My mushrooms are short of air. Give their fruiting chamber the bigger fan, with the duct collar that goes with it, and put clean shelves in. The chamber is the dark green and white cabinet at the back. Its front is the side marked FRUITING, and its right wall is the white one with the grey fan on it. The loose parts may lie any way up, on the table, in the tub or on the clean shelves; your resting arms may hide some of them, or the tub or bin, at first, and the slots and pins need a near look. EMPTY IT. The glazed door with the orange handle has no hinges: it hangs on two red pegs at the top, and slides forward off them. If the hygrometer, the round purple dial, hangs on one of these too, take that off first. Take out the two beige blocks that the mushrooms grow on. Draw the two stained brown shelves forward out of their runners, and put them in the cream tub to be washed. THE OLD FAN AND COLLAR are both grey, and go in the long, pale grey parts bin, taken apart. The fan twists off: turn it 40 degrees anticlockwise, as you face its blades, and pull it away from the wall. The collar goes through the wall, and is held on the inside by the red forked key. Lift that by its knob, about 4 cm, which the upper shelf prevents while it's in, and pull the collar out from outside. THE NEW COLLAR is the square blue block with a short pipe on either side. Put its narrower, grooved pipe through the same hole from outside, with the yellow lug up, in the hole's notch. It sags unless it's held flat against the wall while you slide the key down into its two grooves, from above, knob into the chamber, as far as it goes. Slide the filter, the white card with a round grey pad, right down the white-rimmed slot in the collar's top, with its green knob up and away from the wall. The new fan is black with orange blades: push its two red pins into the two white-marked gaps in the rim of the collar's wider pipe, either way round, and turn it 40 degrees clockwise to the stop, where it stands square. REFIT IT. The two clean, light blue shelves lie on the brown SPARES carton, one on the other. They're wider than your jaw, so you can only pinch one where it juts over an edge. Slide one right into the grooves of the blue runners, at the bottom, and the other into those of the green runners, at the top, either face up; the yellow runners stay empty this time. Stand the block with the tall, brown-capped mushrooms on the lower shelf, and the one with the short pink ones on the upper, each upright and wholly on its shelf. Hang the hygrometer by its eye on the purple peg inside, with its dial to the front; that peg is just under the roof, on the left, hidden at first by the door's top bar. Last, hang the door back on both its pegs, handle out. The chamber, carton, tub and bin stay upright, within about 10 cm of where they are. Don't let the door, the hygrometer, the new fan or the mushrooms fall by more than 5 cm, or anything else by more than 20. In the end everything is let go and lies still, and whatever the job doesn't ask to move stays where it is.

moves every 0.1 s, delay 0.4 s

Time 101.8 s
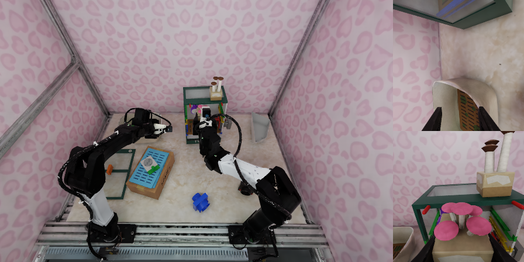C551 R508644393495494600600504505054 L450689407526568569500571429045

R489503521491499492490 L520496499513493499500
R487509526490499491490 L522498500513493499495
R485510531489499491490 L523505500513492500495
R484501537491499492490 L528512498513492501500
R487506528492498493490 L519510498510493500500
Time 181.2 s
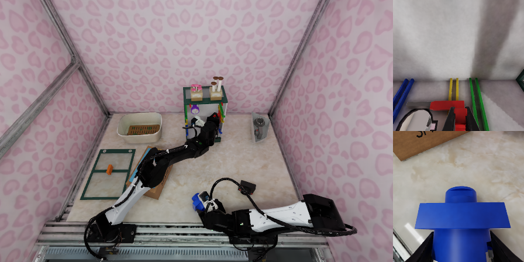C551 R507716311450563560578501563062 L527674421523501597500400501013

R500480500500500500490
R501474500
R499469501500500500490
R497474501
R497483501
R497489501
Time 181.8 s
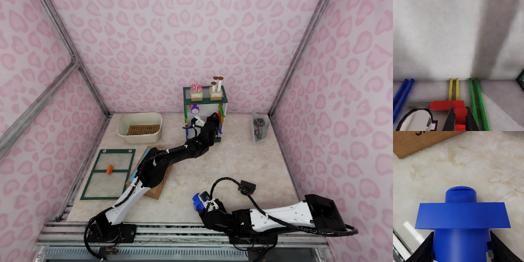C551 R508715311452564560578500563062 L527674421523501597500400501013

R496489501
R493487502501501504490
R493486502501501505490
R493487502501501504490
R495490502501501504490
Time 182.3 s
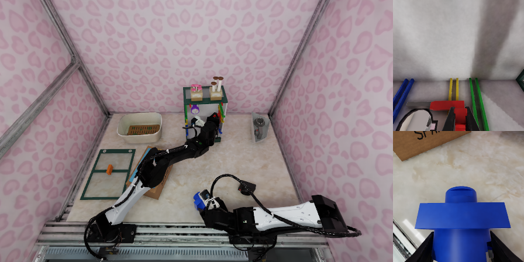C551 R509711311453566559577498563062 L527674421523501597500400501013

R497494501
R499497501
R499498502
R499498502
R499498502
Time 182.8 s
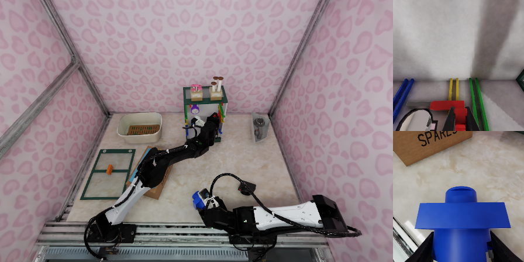C551 R508709311452564559577500563062 L527674421523501597500400501013

R499498501
R499498501
hold
hold
hold
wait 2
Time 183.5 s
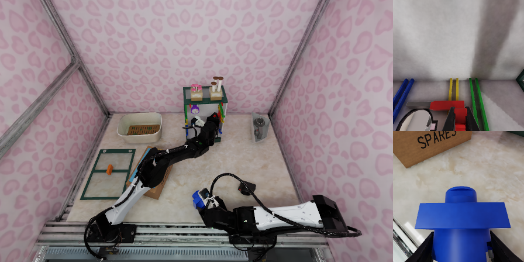C551 R508708311452564560578499563062 L527674421523501597500400501013

R510495510500498499490
R520491520500496499490
R529489525499494498490
R521500511499490494490
R518508504497484490490
R516510504496480489490
R522500514497482493490
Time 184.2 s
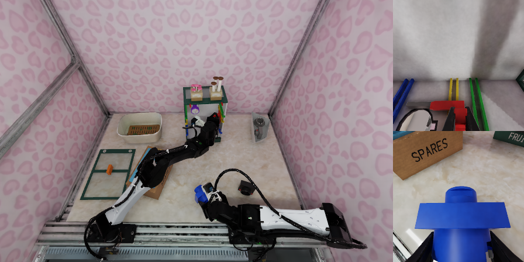C551 R512703318451559564581504558062 L527674421523501597500400501013

R508497503498480496490
R499493502499475499490
R496493505500473500490
R506492517501476501490
R496490508502477503490
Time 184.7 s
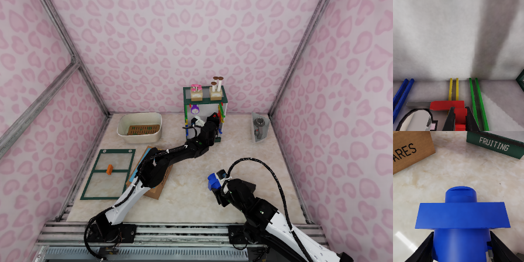C551 R527701330458562567584498554062 L527674421523501597500400501013

R490486511506474506490
R489483517510473507490
R498480529512476508490
R493482521510479507490
R492481520513478507490
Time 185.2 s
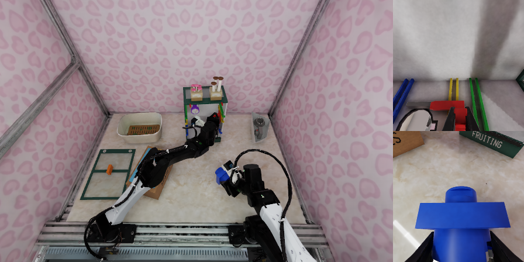C551 R535702337455568558578497563062 L527674421523501597500400501013

R494479522516477507490
R500479530517478508490
R496483520513481508490
R494483518515481508490
R495481521517480509490
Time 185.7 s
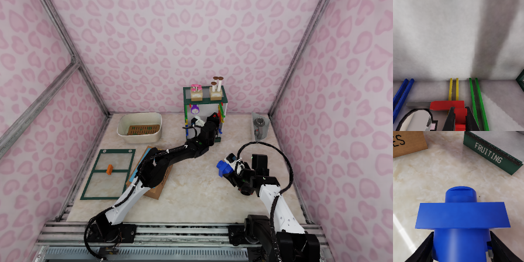C551 R540699348446564555567493574062 L527674421523501597500400501013

R499483525517481509490
R501483528519482508490
R500481528521481508490
R497482521519482508490
R499482523521482507490
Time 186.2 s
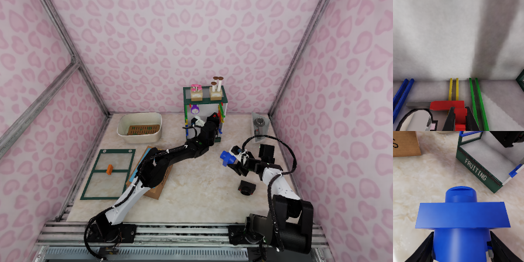C551 R546697362439556556557481580062 L527674421523501597500400501013

R499482523522482506490
R497484516518484507490
R498484517520485506490
R499484519522484506490
R502484525524484504490
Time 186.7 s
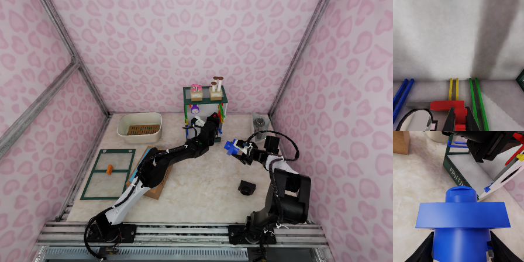C551 R551694377433545559546463581062 L527674421523501597500400501013

R504485528526484503490
R503484525527484501490
R503484524527484500490
R503485522527485499490
R503486521527486498490
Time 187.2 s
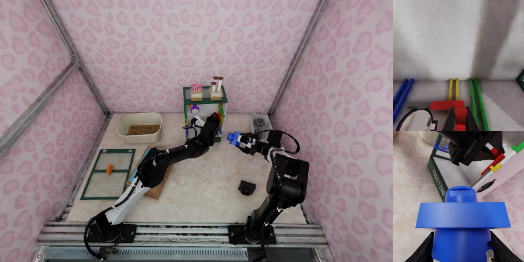C551 R557692391429533562537442572062 L527674421523501597500400501013

R500489519527486497490
R498490519526486495490
R495493518526487494490
R493495516526488493490
R488501514525489492490
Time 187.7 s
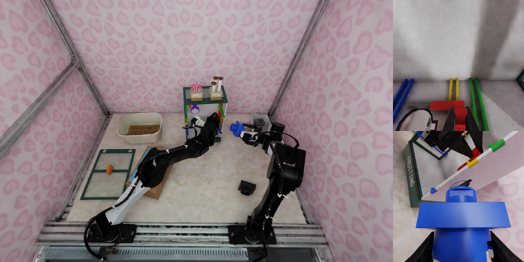C551 R562688406426518565526418552062 L527674421523501597500400501013

R483505513524489490490
R482504505517490493490
R481505503515491493490
R483507502513492493490
R484510504513493493490
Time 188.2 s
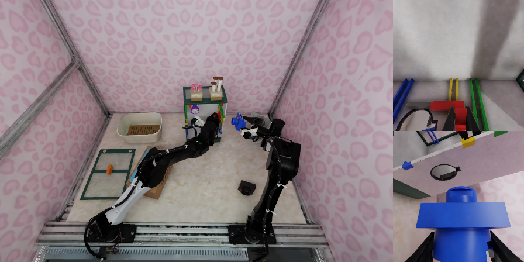C551 R565686418424505565513404523062 L527674421523501597500400501013

R485513502509494495490
R486513499505495497490
R486511496502495498490
R486510496501496498490
R485511496500496499490
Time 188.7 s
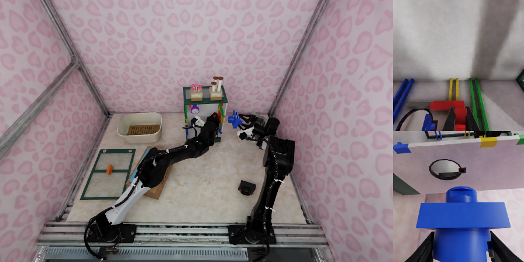C551 R560686422422500562502400503062 L527674421523501597500400501013

R485512496500496499490
R487513496499496499490
R490515495498496500490
R492515495497496500490
R494515495496496500490
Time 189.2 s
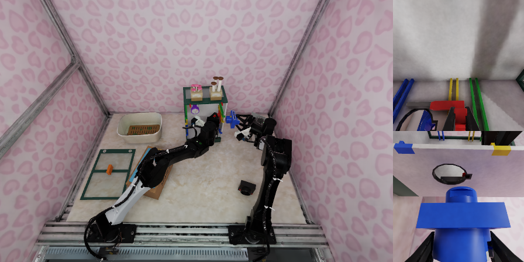C551 R557686423421499561499400496062 L527674421523501597500400501013

R494515495495496500490
R494515495495496501490
R494515495495496501490
R494514495495496501490
R495511495496497501490
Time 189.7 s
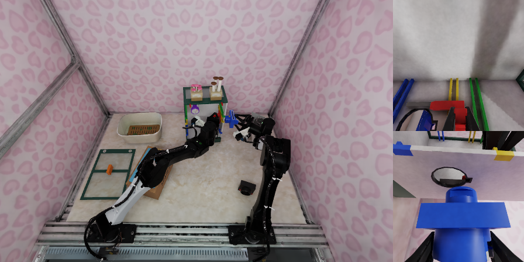C551 R556686423421498561498400494062 L527674421523501597500400501013

R496506496497498501490
R497504496
R498504497
R499503498
hold
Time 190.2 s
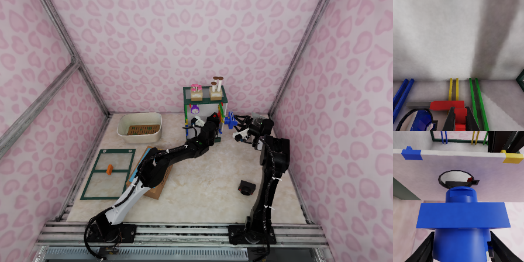C551 R555688423420499560498400496062 L527674421523501597500400501013

hold
hold
R498501499498499500490
R495503498498497500490
R493502497498496501490
R495500498499497500490
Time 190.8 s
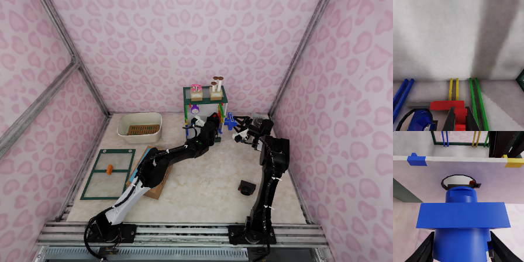C551 R554690422419499559499400497062 L527674421523501597500400501013

R497500499
hold
hold
hold
hold
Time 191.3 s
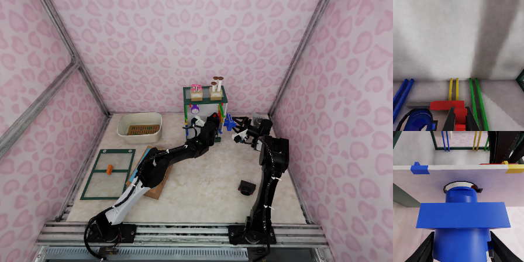C551 R552691421418500557500400500062 L527674421523501597500400501013

hold
R500498501
R500498501
R500498501
R501498501
R500498501
R500498501
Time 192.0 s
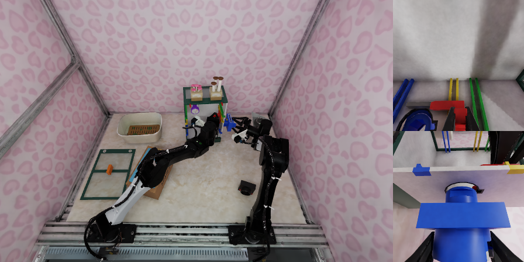C551 R552691421417501556500400501062 L527674421523501597500400501013

R500498501
R501498501
R500498501
hold
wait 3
R497500500
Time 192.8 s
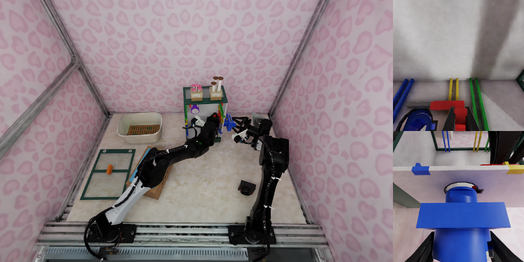C551 R552691421417501556499400500062 L527674421523501597500400501013

R495500500
R492500500
R491500499
R491500500
R490500499
R490500499
R491500498
R495500498
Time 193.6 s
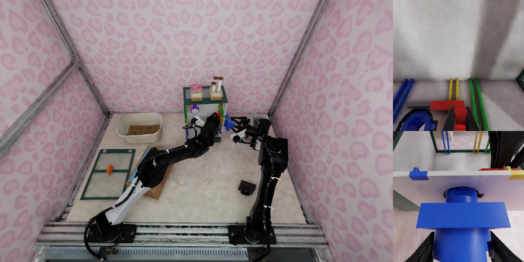C551 R550691422417501555499400500062 L527674421523501597500400501013

R495500498
R494499498
R495499498
R496499498
R498499498500503501490
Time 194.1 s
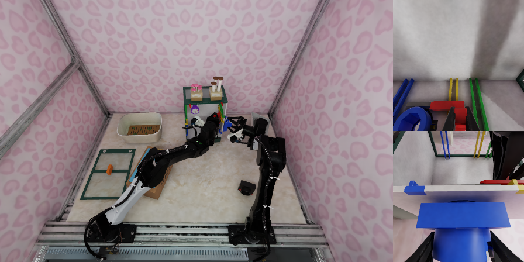C551 R546691422416501554500400500062 L527674421523501597500400501013

R499499498500503501490
R499499498500503501490
R499499499
hold
hold
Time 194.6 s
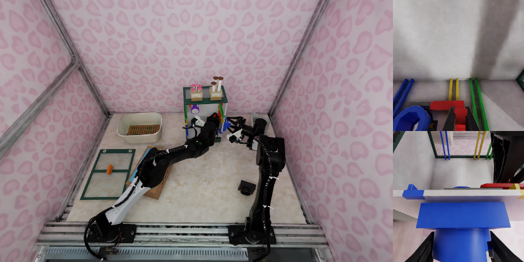C551 R545691422416500554499400499062 L527674421523501597500400501013

hold
hold
hold
R500499499499500500509
hold
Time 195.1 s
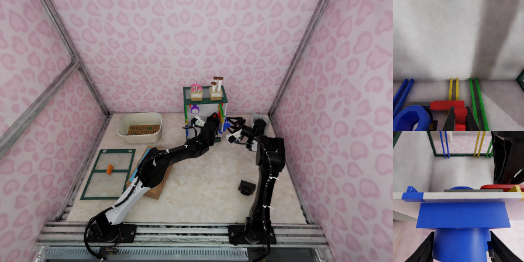C551 R544691421417500556500400499062 L527674421523501597500400501013

hold
hold
hold
R497499499
R494499499
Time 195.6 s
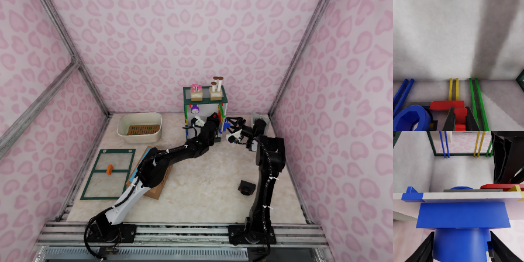C551 R544691421418500557500400500062 L527674421523501597500400501013

R494499499
R495499499
R495499499
R495499499
R495499499
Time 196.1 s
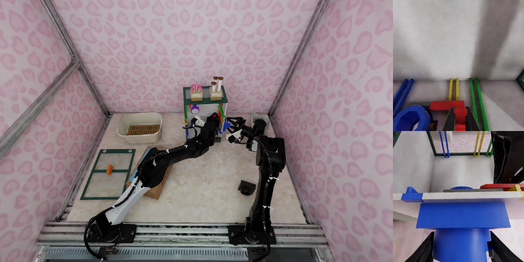C551 R544691421418500557500400501062 L527674421523501597500400501013

R495499499
R495499499
R495499499
R496499499
R496499500
R496499500
R496499500
R496499499 L499503500
R496499500 L499507499499500501490
R496499500 L500516500
R496499499 L500523500498499502490
R496499499 L501525501
R497499499 L501529501498500502490
R497499500 L502533501498500503490
R497499499 L501533501497500503490
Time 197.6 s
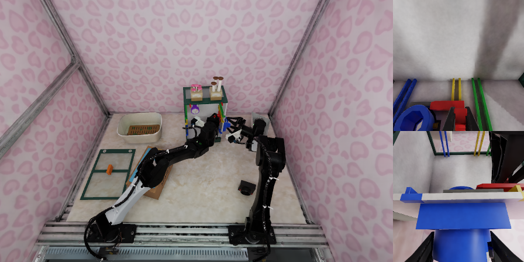C551 R544691421418500558500400501062 L526675420523501597501400501013

R497499500 L502532501497500503490
R497499500 L501534500497500503490
R497499500 L501532500497500503514
R497499500 L501528500498500502500
R497499499 L501524500
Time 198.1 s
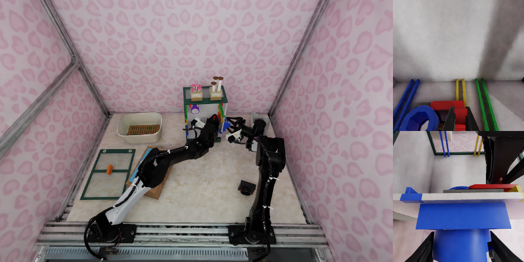C551 R544691421418500558500400501062 L526677421523501597500400501013

R497499500 L501520500499500501489
R497499500 L501516500500500500489
R497499500 L501514500501500500494
R497499500 L501516500
R497499499 L501518500
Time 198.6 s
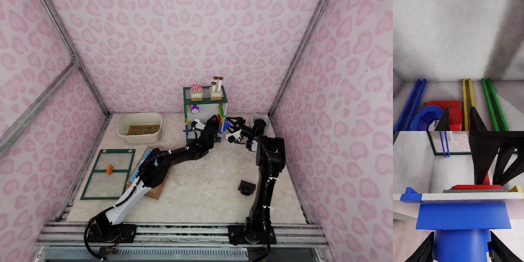C551 R544691421418500558500400501062 L526680421523501597501400501023

R497499500 L501519500
R497499500 L501519500
R497499500 L501519500
R497499500 L501518500
R497499500 L501512500
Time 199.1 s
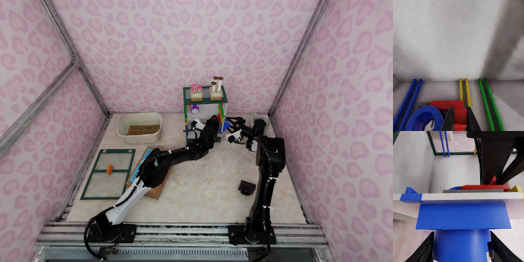C551 R544691421418500558500400501062 L526679421523499597499400499015

R497499499 L501503500
R497499500 L501502499
R497499500 L501502500
R497499499 L500502500
R497499500 L500502500
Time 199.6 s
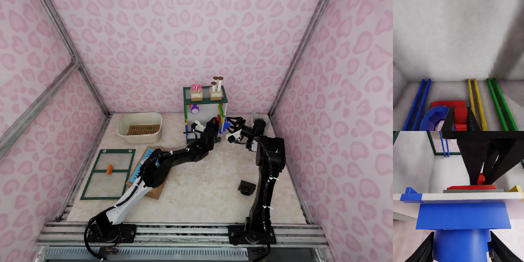C551 R544691421418500558500400501062 L527683421523500597500400500015

R497499499
R497499500 L501502500
R497499500
R497499500
R497499500
R499499500501499500490
R502499500
R505499500
R507499500
R509499500
R511499500
R511499500
R511499500
R511499500
R511499500
R510499500
R508499500
R507499501
R507499501 L500502499
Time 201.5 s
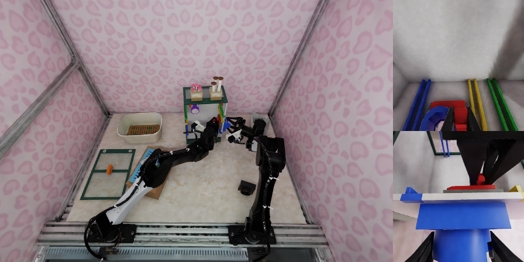C551 R544691421418500558500400501062 L527684421523500597500400500015

R507499500 L499502500
R506499501 L499502500
R506499501 L499502500
R506499500 L499502500
R506499500 L499502500
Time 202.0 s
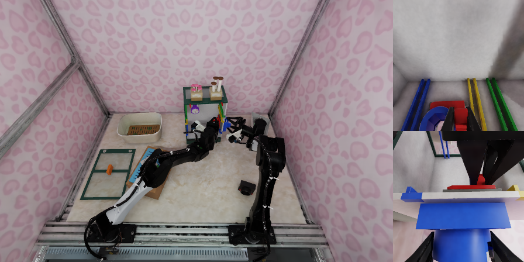C551 R544691421417500556500400501062 L527683421523500597500400499015

R500500500500500500490 L499502500
L499502500
L499502500
L499502500
L499500500499500500505
L499498499499500500505
L499498499499500500523
L499496500500500500520
L500492500501500498510
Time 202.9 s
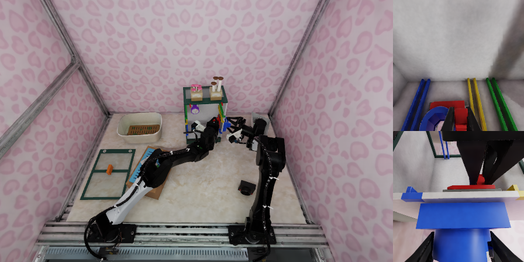C551 R544691421417500555500400501062 L527683421523500597500400500016

L500487500502500497500
L500487500502500497500
L500487500502500497500
L500487500502500497500
L500487500502500497500
